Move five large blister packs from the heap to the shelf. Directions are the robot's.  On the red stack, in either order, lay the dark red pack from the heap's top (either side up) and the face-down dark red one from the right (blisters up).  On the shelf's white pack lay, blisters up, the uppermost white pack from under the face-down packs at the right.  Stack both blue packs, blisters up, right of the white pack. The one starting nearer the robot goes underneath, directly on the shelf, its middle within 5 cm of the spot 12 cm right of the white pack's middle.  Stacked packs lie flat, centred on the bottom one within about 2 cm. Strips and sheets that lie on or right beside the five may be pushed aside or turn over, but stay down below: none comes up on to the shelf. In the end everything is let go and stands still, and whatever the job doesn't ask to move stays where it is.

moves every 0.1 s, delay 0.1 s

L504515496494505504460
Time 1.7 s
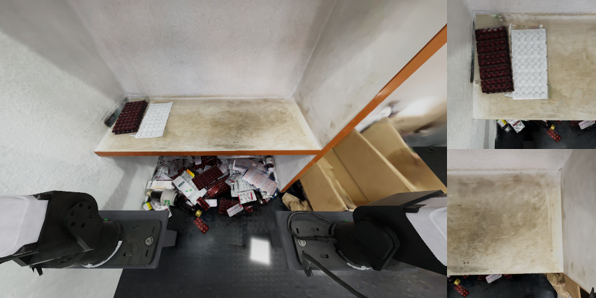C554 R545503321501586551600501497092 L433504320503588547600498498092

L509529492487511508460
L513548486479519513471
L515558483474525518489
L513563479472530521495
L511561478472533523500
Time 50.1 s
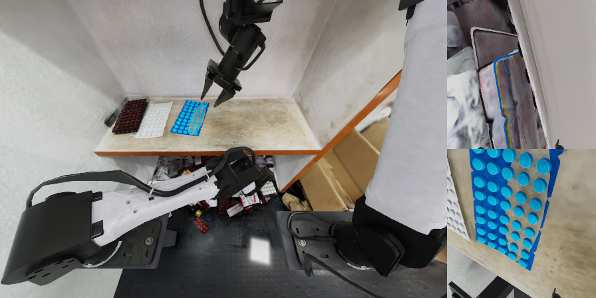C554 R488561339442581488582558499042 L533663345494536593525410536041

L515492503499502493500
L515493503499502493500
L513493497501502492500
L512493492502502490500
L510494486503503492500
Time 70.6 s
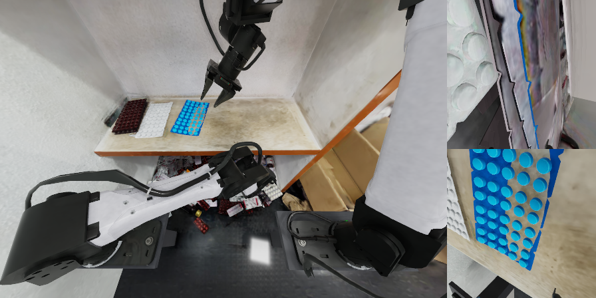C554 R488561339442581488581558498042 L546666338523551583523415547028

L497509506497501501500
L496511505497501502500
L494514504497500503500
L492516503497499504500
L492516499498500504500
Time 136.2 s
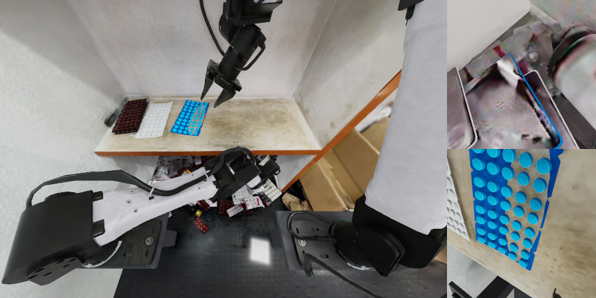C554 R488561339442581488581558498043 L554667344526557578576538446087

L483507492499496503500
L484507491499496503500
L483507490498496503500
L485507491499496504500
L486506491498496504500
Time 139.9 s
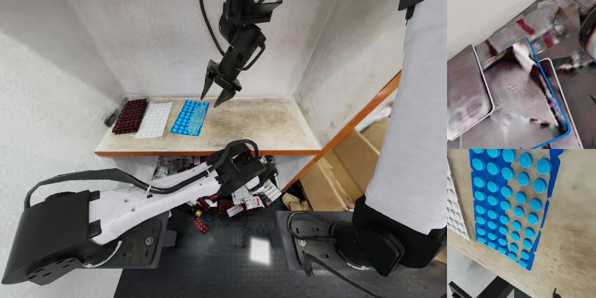C554 R488561339442581488581558498043 L546667341519559578579538452087

L513482490496495485500
L517479491496492481500
L520477493496491478500
L523476499498493481500
L527475504500496485500
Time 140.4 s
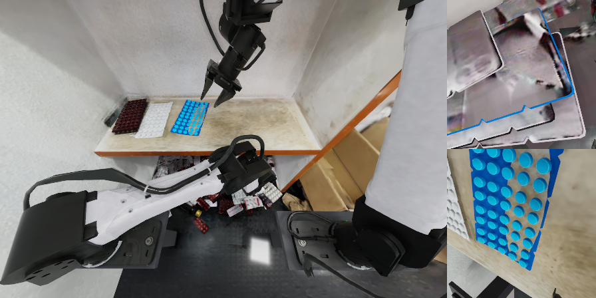C554 R488561339442581488581558498043 L541668335517563576586528458087

L529473507502499488500
L530473508502500489500
L530473508502501490500
L531473509502501490500
L529473509503501491500
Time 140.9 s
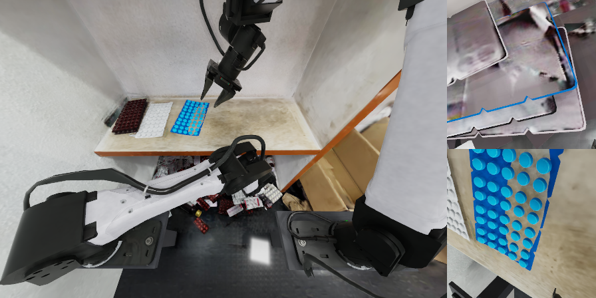C554 R488561339442581488581558498043 L541669334517563576589524460087

L527474509503501492500
L522475512504499492500
L516478513504498494500
L510484511503498495500
L504491508502498497500
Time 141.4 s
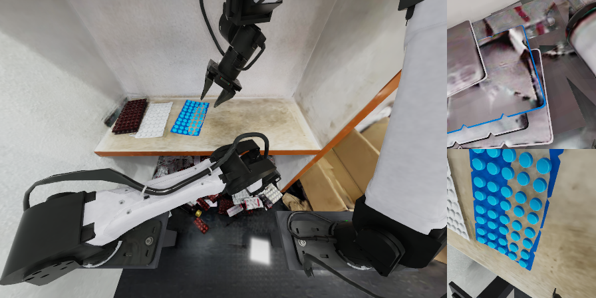C554 R488561339442581488581558498043 L547664334522562575589520458087

L501496506
L500498504
L499498503
L497500502
L497501501
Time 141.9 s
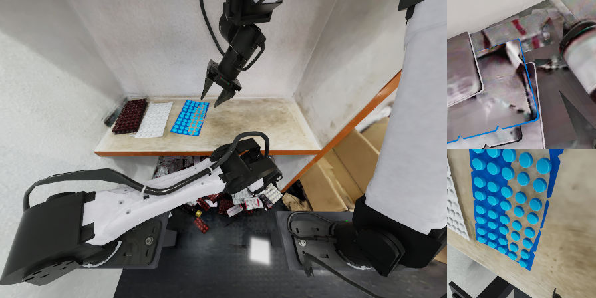C554 R488561339442581488581558498043 L549662335523561576589518459087

L497501501
L498501501
L498501500
L498501500
L498501500
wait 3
L500501500499496495495
L501501500498492489495
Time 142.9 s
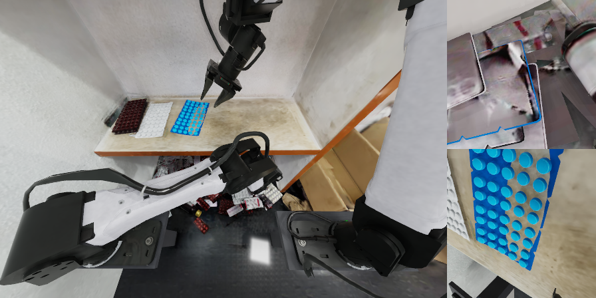C554 R488561339442581488581558498043 L549662335523560576590518459086

L502501501497488484494
L504501501496486480494
L503503499496485479494
L501506497495485479494
L499509496495485479494
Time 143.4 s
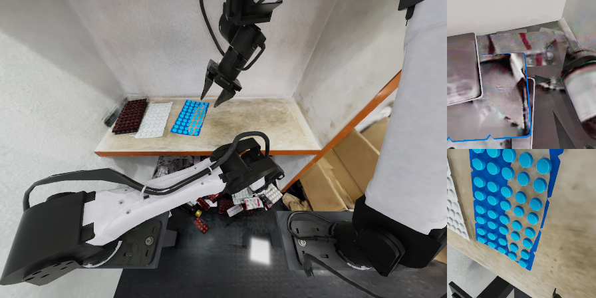C554 R488561339442581488581558498043 L551660337524557578596497473076

L498511494494486480494
L496514493494486480494
L495517492493486480494
L494518492493486480494
L492521490493486481494
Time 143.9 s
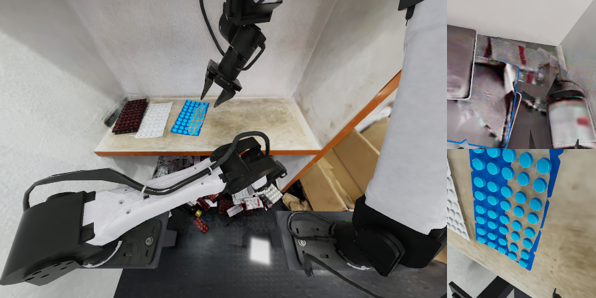C554 R488561339442581488581558498043 L555657339525554580594468492065

L489524489493486482494
L489525488493486482494
L490524487493486481494
L491524487493486481494
L492524486493487481494
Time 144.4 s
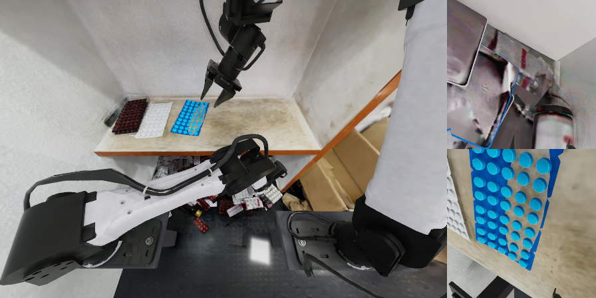C554 R488561339442581488581558498043 L555657340525551582581443512054

L492524485493487481494
L492525485493487482494
L492525485493487482494
L491525485493488482494
L490526484492488482494
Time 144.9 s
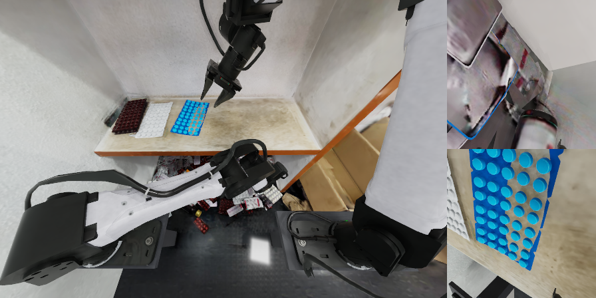C554 R488561339442581488581558498043 L556657340525549584558423528043

L489526484492488482494
L490526485493488481494
L491525485493488482494
L490525484493489483494
L490524485494492489494
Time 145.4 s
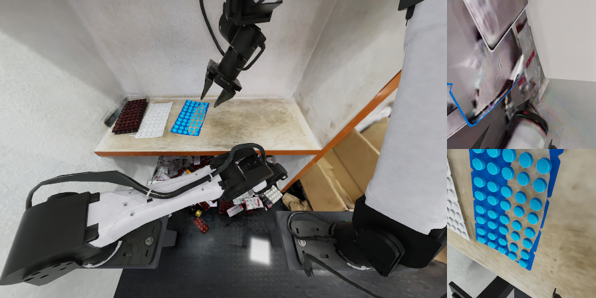C554 R488561339442581488581558498043 L556658340524547585529413540032

L490523486496496495494
L490523486497499500494
L489523485497500503500
L489523485498501504500
L489523485498501504500
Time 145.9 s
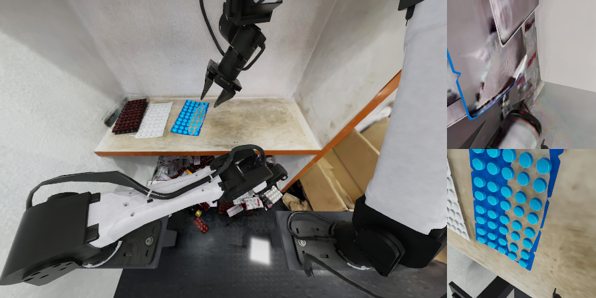C554 R488561339442581488581558498043 L556659340523547585517412544023

L490521487498502504500
L493513493499501503500
L498504498
L502498500
L502497501
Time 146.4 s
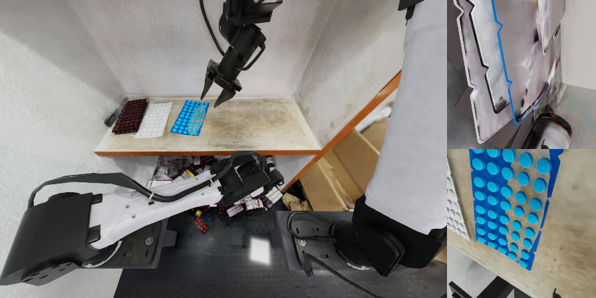C554 R488561339442581488581558498043 L553665336523549584520413545023

L502498501
L501498501
L501498501
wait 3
L500502502
L499506503
L498509505499500499500
L493516504
L491518505496500501500
L492517507495501501500
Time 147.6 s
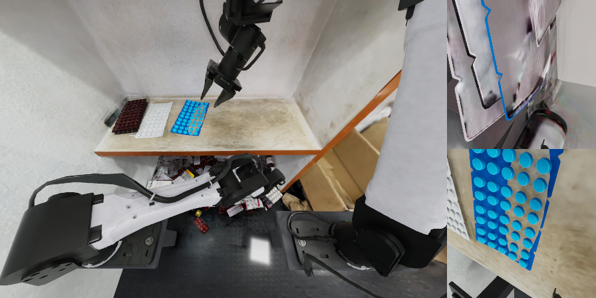C554 R488561339442581488581558498043 L555665337524548585519412544023

L494512508496500500500
L496508507497500499500
L496507506497501499500
L495508507496501499500
L495508509495501499500
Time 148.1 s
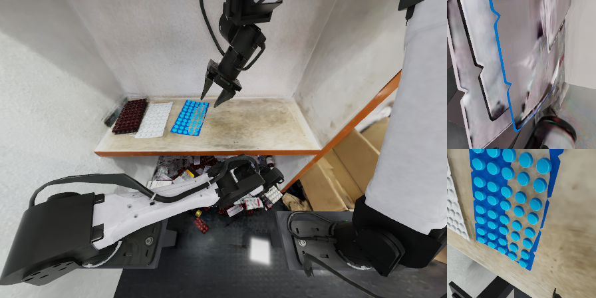C554 R488561339442581488581558498043 L555667339524550583519413546023

L495508510495501499500
L497507510495502499500
L497507509495502498500
L497508508495502499500
L497508509494502499500
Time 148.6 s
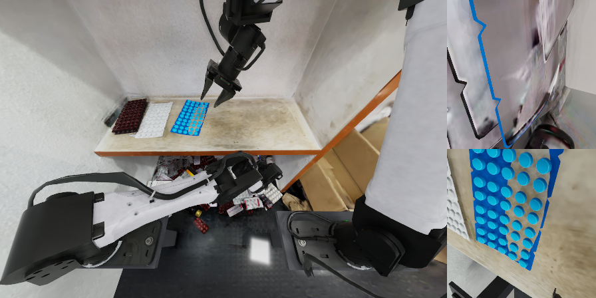C554 R488561339442581488581558498043 L555667342526552581519415549023

L497507507495502499500
L495507505497501499500
L495507502
L495507502
L495507502
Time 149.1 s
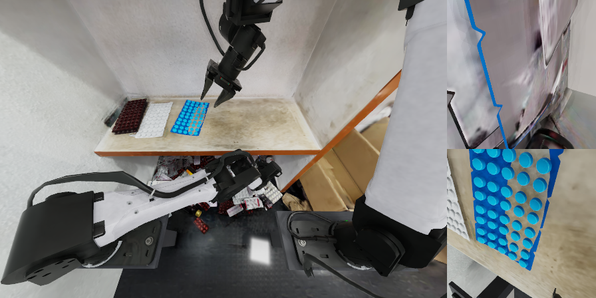C554 R488561339442581488581558498043 L556667343527554580519416551023

L495507502
L494507501
L496505501
L496505500
L496505499
